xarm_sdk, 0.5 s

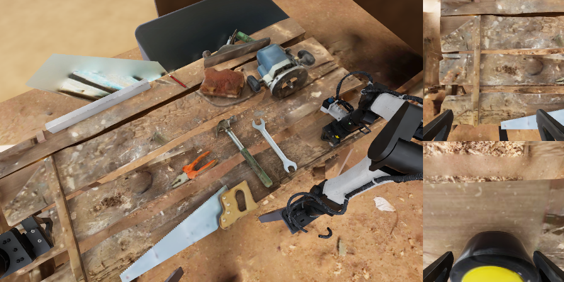R 175 -559 24, 12 2 -99, 1 -100 -2, 89. L 281 351 319, 50 -1 -86, -1 -100 0, 94. Camera 103 23 784, 33 -19 -92, -50 -87 0
right.set_servo_cartesian([175.0, -559.4, 24.0, -178.9, -6.9, 0.4])
right.set_gripper_position(805)
left.set_servo_cartesian([281.1, 351.2, 319.3, -180.0, -30.3, -0.9])
left.set_gripper_position(850)

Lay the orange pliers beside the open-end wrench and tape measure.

right.set_servo_cartesian([174.3, -522.9, 81.4, -180.8, -5.9, 8.8])
right.set_gripper_position(810)
